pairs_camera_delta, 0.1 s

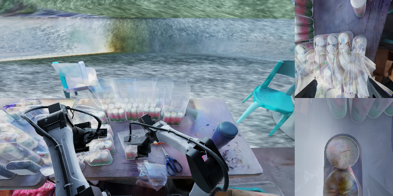R -57 284 764, -52 63 57, -9 -71 70, 76. L -262 187 626, 14 43 89, 13 89 -45, 74. Camera 844, 2 -68 -73

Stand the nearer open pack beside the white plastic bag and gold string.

R: position x=+0 y=-5 z=-2 rotation rx=+1.0 ry=-0.3 rz=+0.5 grip=+1 | L: position x=+0 y=+0 z=+0 rotation rx=-0.1 ry=+0.0 rz=-0.1 grip=+1
